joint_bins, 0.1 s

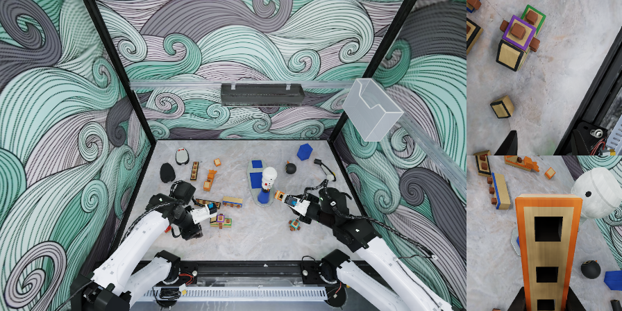R joints 28 38 35 -32 -8 -45, 216 -165 189, 66 50 -56, 75 -41 52, 30. L joints -22 56 48 -73 15 39, 129 202 126, 6 -29 -95, -89 -45 8, 47. Camera -138 68 869, 66 -1 -75, 0 -100 0

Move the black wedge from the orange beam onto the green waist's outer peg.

131 128 122 142 124 121 0 137 126 127 127 138 125 124
